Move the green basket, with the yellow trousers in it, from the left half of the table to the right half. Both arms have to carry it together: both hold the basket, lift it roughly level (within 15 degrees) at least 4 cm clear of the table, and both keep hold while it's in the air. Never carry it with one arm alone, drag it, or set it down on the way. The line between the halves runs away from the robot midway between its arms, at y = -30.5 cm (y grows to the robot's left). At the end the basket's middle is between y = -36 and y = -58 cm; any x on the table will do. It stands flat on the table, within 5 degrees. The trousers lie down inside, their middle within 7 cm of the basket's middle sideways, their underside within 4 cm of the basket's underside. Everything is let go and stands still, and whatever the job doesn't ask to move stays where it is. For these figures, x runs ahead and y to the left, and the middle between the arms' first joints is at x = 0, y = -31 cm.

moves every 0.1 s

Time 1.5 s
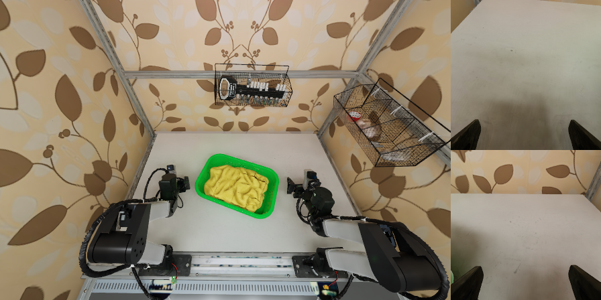C551 R589674352499529596600500501095 L434686358486556582598499518094

R501491500496502501460 L499489500497503500460
R501482500491504501460 L499478500495506500460
R496467497486508503475 L505459501492511501474
R489462492480510504495 L509447501490514502495
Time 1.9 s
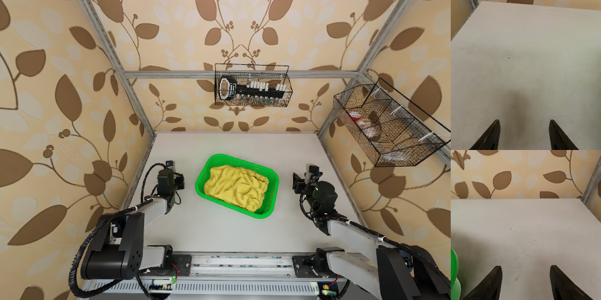C551 R587662353501531595600502499052 L435677360491557581599499512052

R483481482473511504500 L518454498485515502500
R484502474468513503500 L524469492481515502500
R490518471469513501500 L523488487480513502500
R490519469471514500500 L529495485480513502500
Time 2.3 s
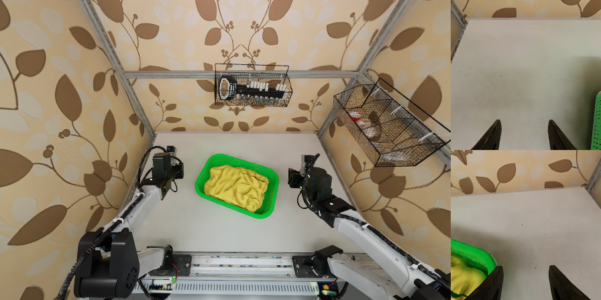C551 R578654350504550587600505492051 L440662363500565576600501500051

R488511470474515500500 L534493488482514502500
R488506474478514500500 L532491492485512502500
R487504473479515501500 L535491495486512502500
R488507471479516500500 L536495495485512503500
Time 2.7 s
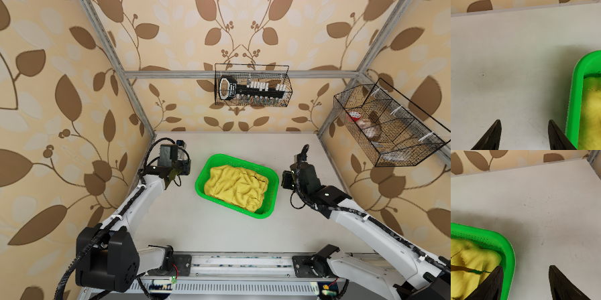C551 R569653344509567574599505483051 L451657363508573567599501487051

R488508473481514500500 L534498496486511503500
R489511473482513499500 L534502496487510503500
R493512474483513499500 L530506495488509502500
R492511477485512499500 L528508496488508502500
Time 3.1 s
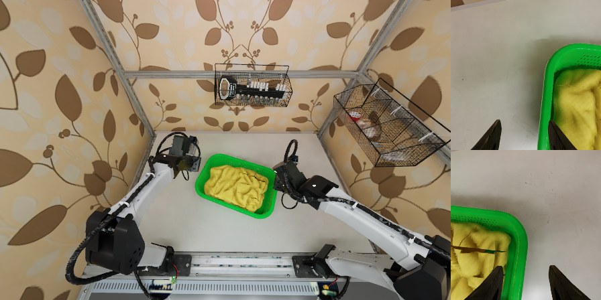C551 R562655339513578561597503475051 L463656364514580558597501475051

R494509480487511499500 L524507497490507502500
R497509483489510498500 L519507497492506501500
R500509485491508498500 L515508496493505501500
R501509487492506498500 L511508496494504501500
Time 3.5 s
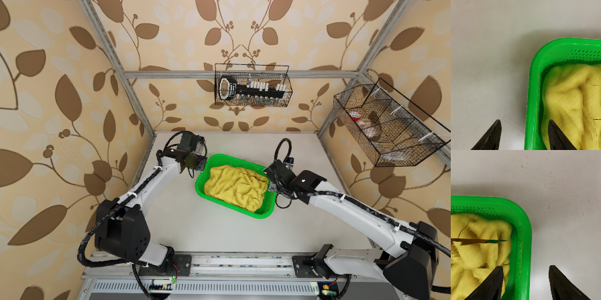C551 R558658335517584552595501468051 L469658364517584551595499470051

R501507488493505498500 L510508497495504501500
R499506489494504499500 L509506498496504501500
R498505490494503499500 L510506499497504501500
R498506490493503499500 L510505499497504501500
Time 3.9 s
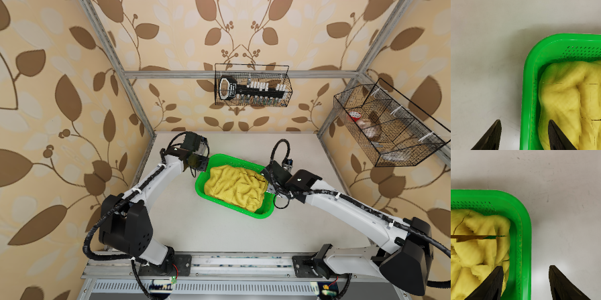C551 R557660334519586548593500464051 L471660364517586548595499468051

R499505491494503499500 L509505499497504501500
R500504492495502498500 L506503499498503501500
R502503492496501498500 L503501499
R503502493496501498500 L502500498
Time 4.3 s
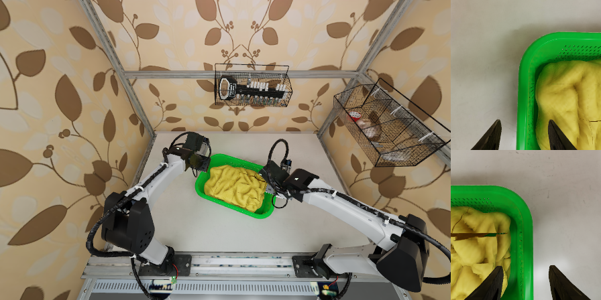C551 R556660333519587546593500463051 L472661364518587547594499466051

R503501494497500498500 L502500498
R503501494497500498500 L502500498
R503501494497500498500 L502500498
R503501494497500498500 L502500498
R503501494497500497500 L502500498
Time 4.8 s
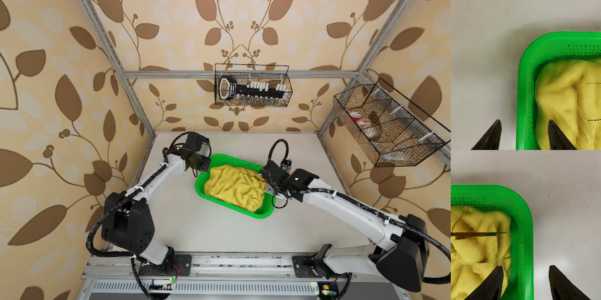C551 R556660333519587546593500463051 L473660364518587546594499465051

R503501494497500497500
R504501494497500497500
R504501495497500497500
R503501495498500497500
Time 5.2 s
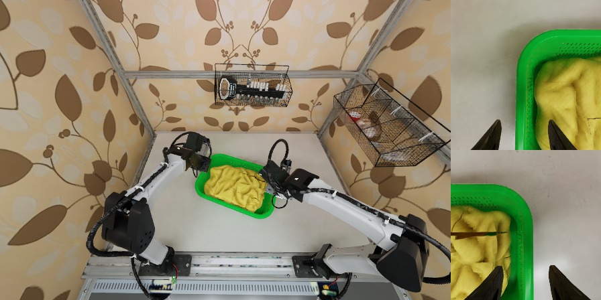C551 R556660333519587546593500463051 L473661363518587546594499465051

R503501495498500497500
R503501495497500497500
R504501495497501497500
R502513495498501497500 L498513501
R501525496498500498500 L496524501
R501526496498500497500 L496525501
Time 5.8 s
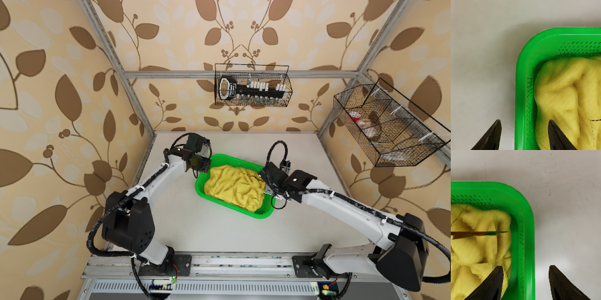C551 R556664333519587545593499463051 L473664363518588545593499464051

R501528496497500497500 L496528501
R500524498 L498524503
R500523497 L498522503
R501523496 L498521503
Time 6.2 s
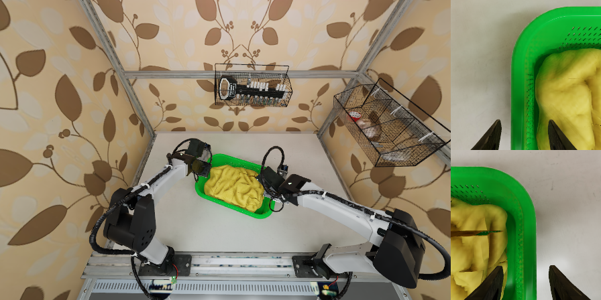C551 R556670333519587544593498463051 L473671362518588544593499464051

R501519497 L498517504
R501516497 L498515504
R502515496 L497514502
R502515495 L497514501
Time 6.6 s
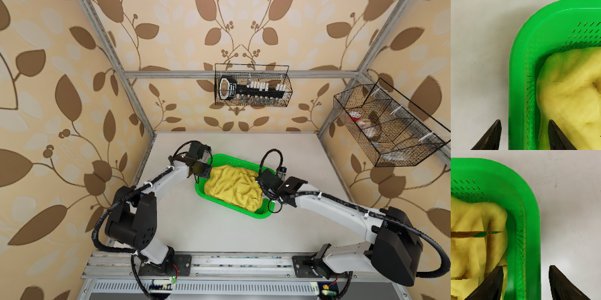C551 R555674333519587545593499463051 L473674363518588545593499463051

R503516494 L497514501
R503515494 L497514501
R503512495 L497511501
R503509495 L496508500
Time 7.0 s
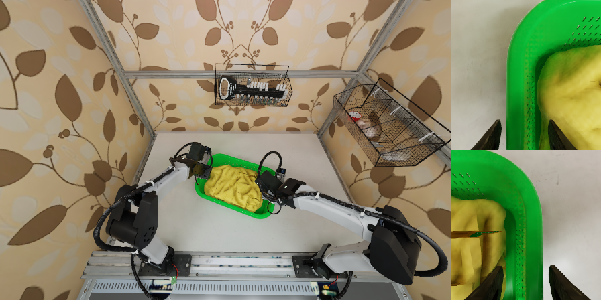C551 R555676333519587545593499463051 L473676363519587545593499463051

R503507494 L496507500
R504507494498500498500 L496507500
R505507493498500497500 L496506500
R505507493497500497500 L496506499
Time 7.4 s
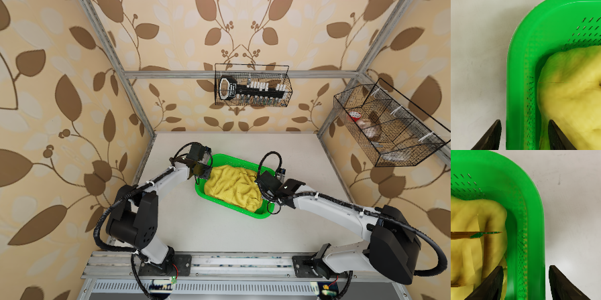C551 R555677334518587546593500463051 L473676363519587545593499463051

R505506493497500497500 L496506500
R505505493498500497500 L496506500
R505505494498500497500 L496506500
R505505494498500497500 L496506500
R505505494498500497500 L496506499
R505505493497500497500 L496506499
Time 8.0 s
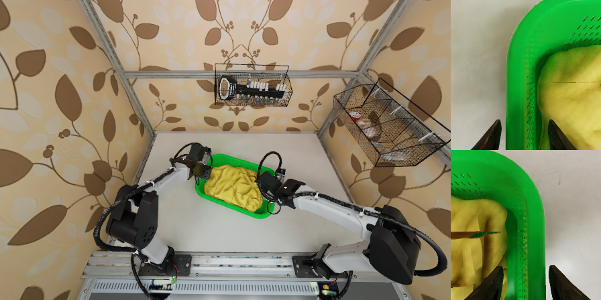C551 R555677333518587546593500463051 L473677363519587545593499463051

R505505493497500497500 L497504500
R505505494498500497500 L497503500
R505505494498500497500 L497503500
R505505494498500497500 L497503500
